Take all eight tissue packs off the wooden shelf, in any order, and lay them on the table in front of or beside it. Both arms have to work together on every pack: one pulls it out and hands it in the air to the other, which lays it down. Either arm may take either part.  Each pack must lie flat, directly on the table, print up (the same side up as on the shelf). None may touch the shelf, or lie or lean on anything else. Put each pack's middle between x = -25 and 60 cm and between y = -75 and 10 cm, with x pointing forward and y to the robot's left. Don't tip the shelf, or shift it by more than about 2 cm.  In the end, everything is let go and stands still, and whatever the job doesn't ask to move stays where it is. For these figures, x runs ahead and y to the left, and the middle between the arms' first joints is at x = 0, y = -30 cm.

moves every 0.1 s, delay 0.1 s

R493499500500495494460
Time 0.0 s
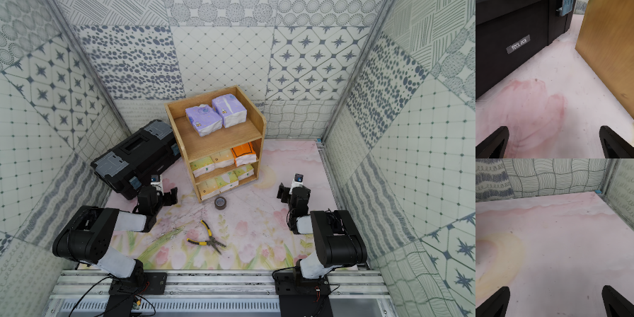C552 R566705371514540591599502484091 L416713369502551586600493502091

R487498501500490489460
R473496501502479476460
R459494502504469465460
R447492503509460455460
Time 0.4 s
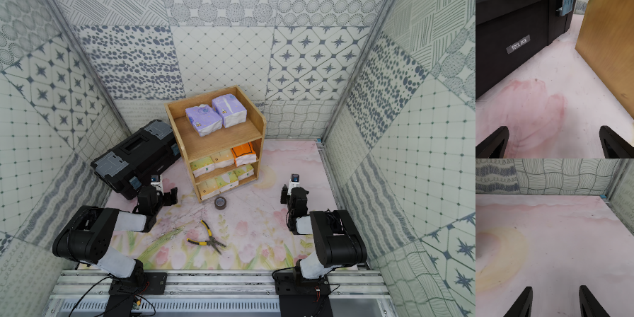C552 R562705370509539592599490494035 L416713369502551586600493502091

R442490504513456449474
R440487504518455446492
R438483504522454445500
R437479505529456446500
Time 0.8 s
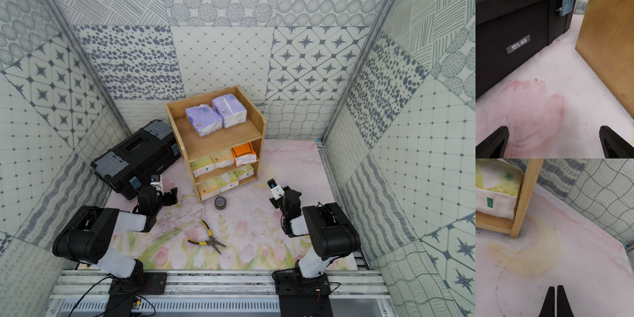C552 R546706371486534593579447532000 L416713369502551586600493502091

R437475506534456448500
R438471508539460451500
R440467507542462455500
R450469505538470465500
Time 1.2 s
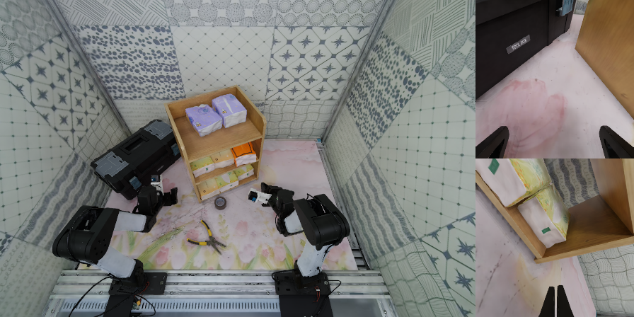C552 R528703372460525588527411537000 L416713369502551586600493502091

R461473503533476473500
R476488500519485482500
R486502499507490488500
R491505498502494493500
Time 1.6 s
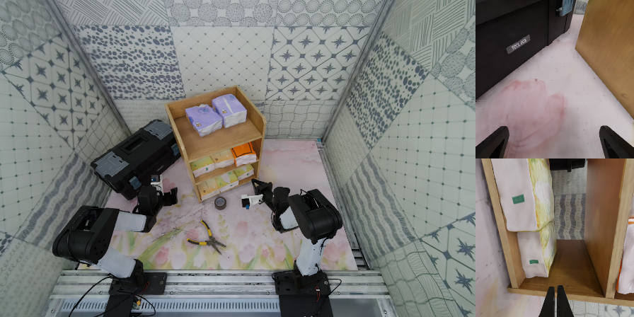C552 R519698373446515583496401516000 L416713369502551586600493502091

R493505500500496496500
R495502501500498498500
R495501501
R495500501
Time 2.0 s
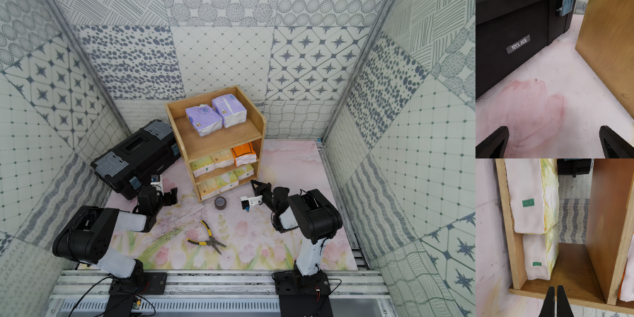C552 R518700372444517581492402516000 L416713369502551586600493502091

R495500502
R496499502
R496499502
R496499502
R496499502
R495499502
R496499502
R496499502
R489498514502498500500
R484498526504498501500
R473497547505498503500
R467498559506499504500
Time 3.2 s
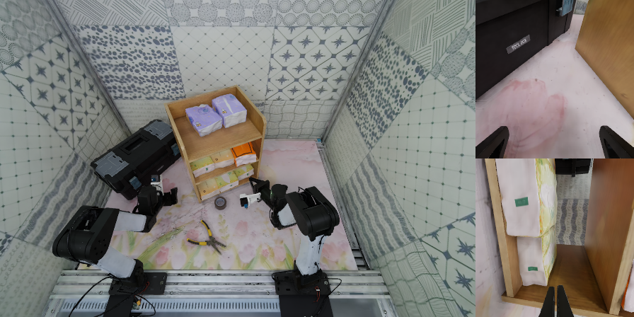C552 R515700377444516581492401514000 L416713369502551586600493502091

R468496557506499504500
R474497547504500504500
R486512526495501499500
R493525512488501495500
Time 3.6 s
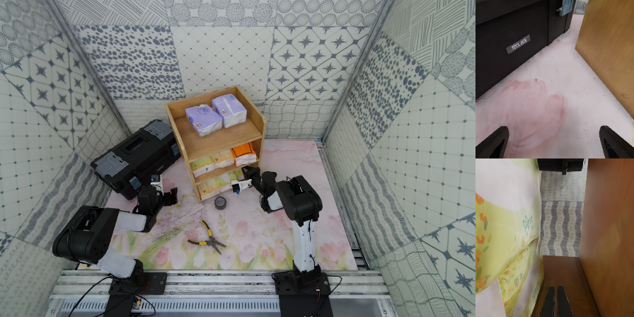C552 R507698393441508580495400506000 L416713369502551586600493502091

R497538501481501491500
R499545498477501488500
R503533489482501490500
R507526480486501492500
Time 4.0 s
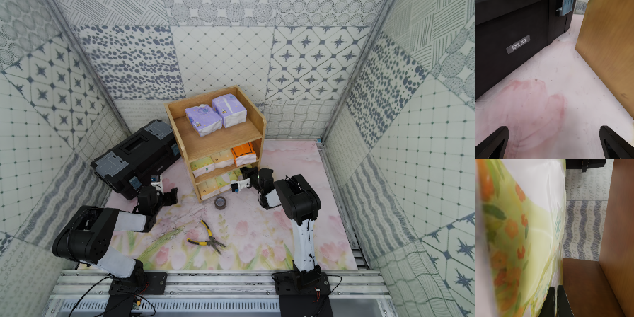C552 R505705396442521579489402519000 L416713369502551586600493502091

R515525463488501494500
R521524451490501495500
R521524453491501496500
R519523460491501496500
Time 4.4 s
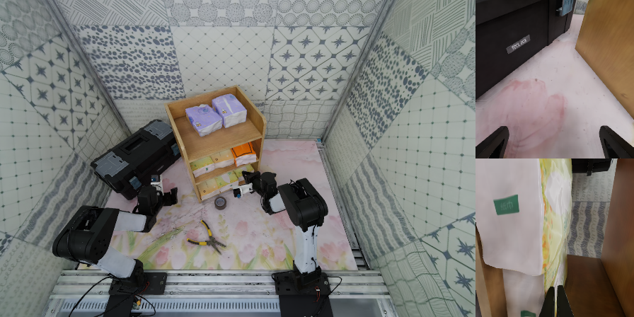C552 R509705386443526578487403522000 L416713369502551586600493502091

R511506478496500498500
R506488490500500499500
R504479498501501500500
R502471500502501500500
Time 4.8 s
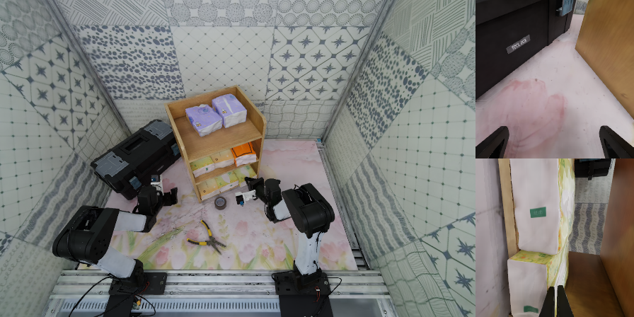C552 R511705380443527578486404523000 L416713369502551586600493502091

R509478486
R517487471
R523498458
R524500455
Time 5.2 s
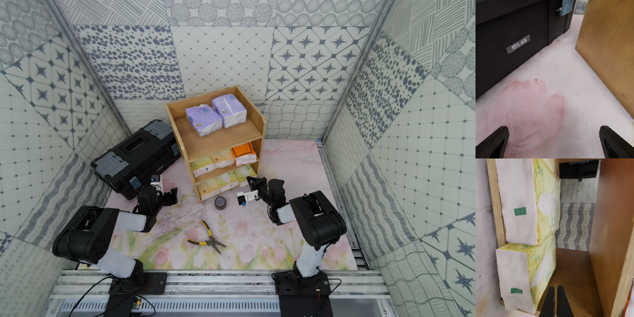C552 R515699374444526579487403522000 L416713369502551586600493502091

R513499475501500500540
R504498494502500500540
R498505513500501498540
R496515520497503496540
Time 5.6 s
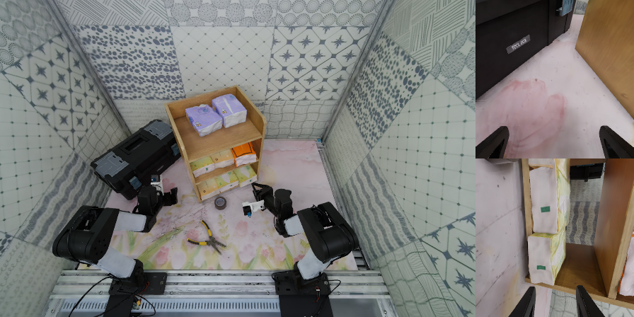C552 R519701365445528578486404525041 L416713369502551586600493502091

R496521525495505495540
R497525525493506494525
R498523520494506495508
R497519516494505495500
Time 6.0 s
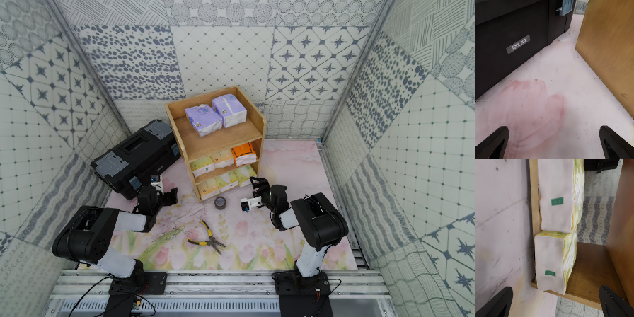C552 R519707371449534579483406530086 L416713369502551586600493502091

R499512510496503497500
R499506506498502498500
R499504503
R499504503
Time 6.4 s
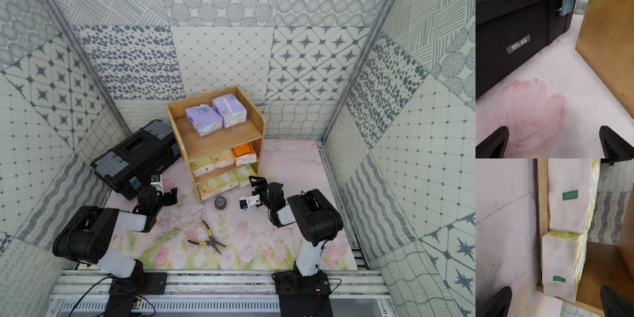C552 R518710374452538579482408534087 L416713369502551586600493502091

R498503503
R498503502
R498502503
R498502503
R498502502
R498502502
R498502502
R498502502
R498502502
R501489497503498501460
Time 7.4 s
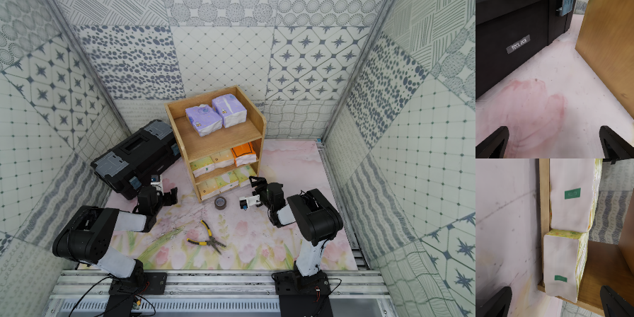C552 R519710374452539579482408534087 L416713369502551586600493502091

R504476491507495504460
R507464486510493506460
R508453482513491508460
R504460489512493506460
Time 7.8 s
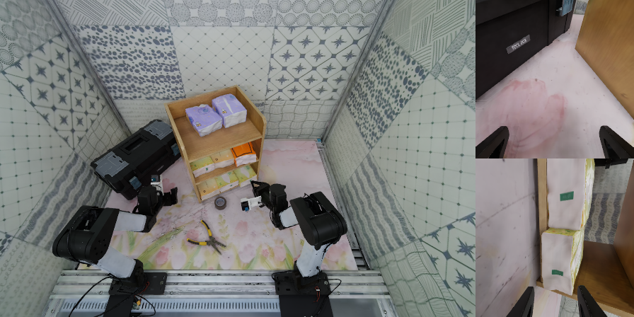C552 R520707371450536579483407531031 L416713369502551586600493502091

R499473493508494504478
R496487496504495502500
R498493496503497501500
R499493497503497501500
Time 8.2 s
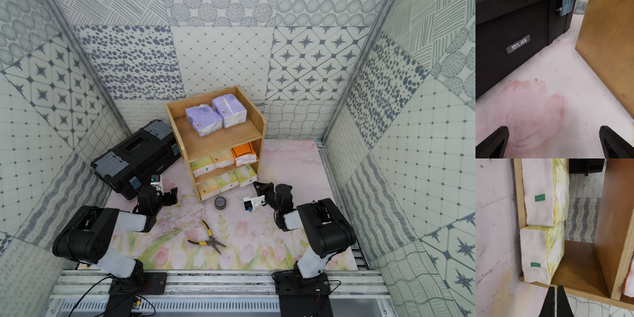C552 R521700370446528579486404524000 L416713369502551586600493502091

R500493497503498501500
R500494497502498501500
R500494497
R500494497
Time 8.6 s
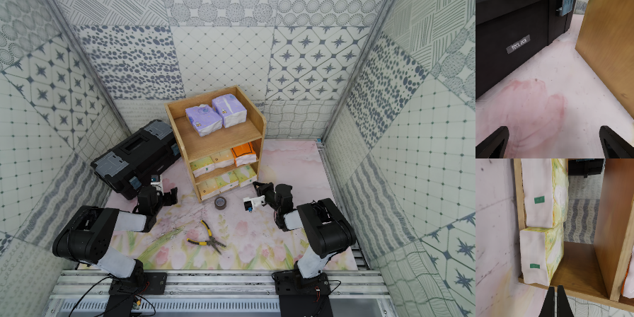C552 R520700370445528578486404524000 L416713369502551586600493502091

R500494498
R500494498
R500494498
R501494498
R501494498
R501494498
R501494498
R501494498
R496494509503499501500
R491494519503499501500
R481493539505499502500
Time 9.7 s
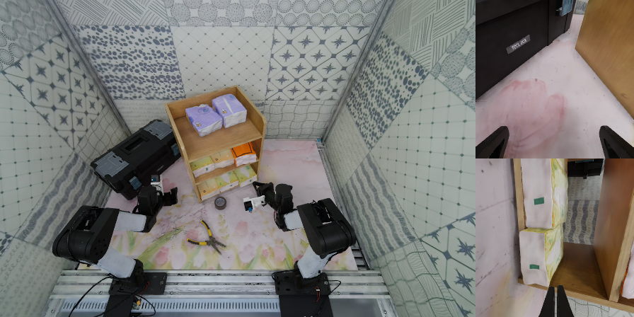C552 R520699370444528578486404524000 L416713369502551586600493502091

R475493554505500503500
R475494551505500503500
R479494542504501503500
R489506523499501501500
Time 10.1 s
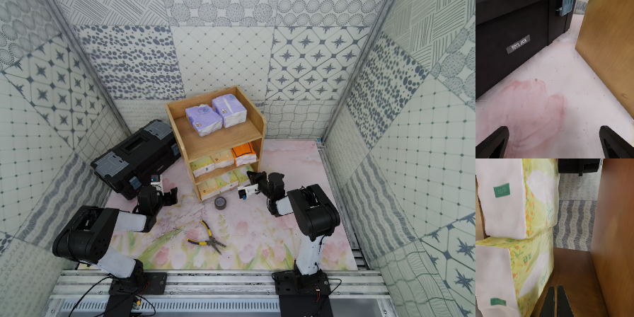C552 R513698385442523578487403519000 L416713369502551586600493502091

R495520511494502498500
R500534501489502496500
R501543497485501494500
R503535493488501495500
